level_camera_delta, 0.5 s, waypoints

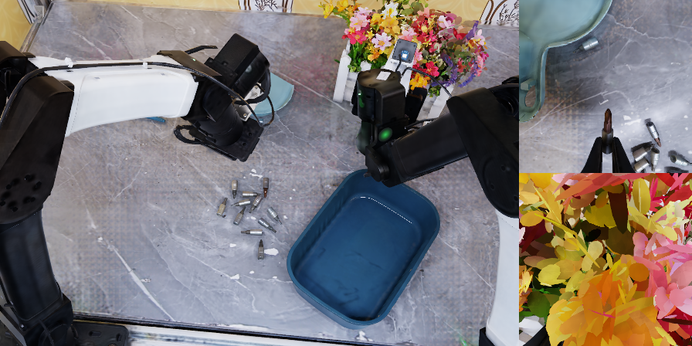R 234 633 585, 34 26 90, 94 1 -35, 67. L -42 665 464, 17 95 27, 86 -1 -51, 10. Camera 726, -1 85 53, 100 1 0

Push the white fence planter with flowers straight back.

R499513549496496498499 L518486586502507498490
